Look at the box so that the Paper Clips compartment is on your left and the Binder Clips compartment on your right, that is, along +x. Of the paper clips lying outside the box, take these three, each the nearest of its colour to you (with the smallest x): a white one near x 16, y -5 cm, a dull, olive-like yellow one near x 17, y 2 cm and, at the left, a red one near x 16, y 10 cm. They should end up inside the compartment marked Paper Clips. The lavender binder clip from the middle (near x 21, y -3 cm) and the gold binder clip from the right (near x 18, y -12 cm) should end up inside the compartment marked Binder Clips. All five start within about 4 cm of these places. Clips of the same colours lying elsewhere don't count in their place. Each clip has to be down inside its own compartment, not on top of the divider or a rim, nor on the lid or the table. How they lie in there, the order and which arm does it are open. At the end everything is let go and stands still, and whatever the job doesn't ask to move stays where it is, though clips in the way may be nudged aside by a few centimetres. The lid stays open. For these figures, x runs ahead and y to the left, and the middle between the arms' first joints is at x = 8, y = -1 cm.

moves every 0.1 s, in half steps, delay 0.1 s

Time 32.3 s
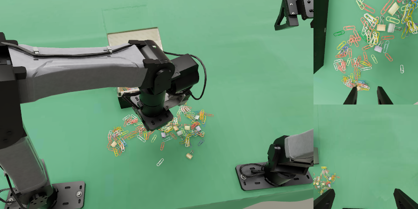C556 R586584366493590544599502511092 L498635324495599509555510417032

L523522422489466493500
L524516432491474491500
L522518446493474491500
L519520458493474493500
L517524460493476493500
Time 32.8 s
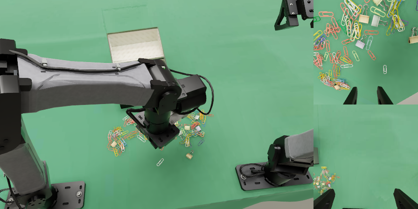C556 R586584366493590544599502511092 L501640314496600505566506425032

L514524461492480495500
L512522465492484497500
L511518469494486499500
L509518471494488499500
L505518472494488499500
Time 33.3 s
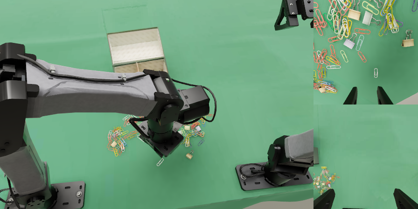C556 R586584366493590544599502511092 L504644310499600503572503430032

L503516472494488499500
L503516472494490499500
L503512474494492501500
L500508478494494501500
L500506482494494501500
